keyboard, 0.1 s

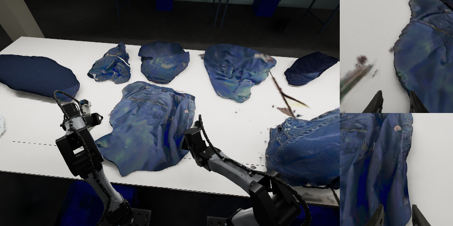R 127 738 432, -6 66 75, 97 21 -11, 37. L -380 757 564, 18 68 71, 93 -34 10, 37. Camera 858, 3 78 63, 100 -3 0

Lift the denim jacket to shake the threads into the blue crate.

R> f1 L> d1 f3 s1
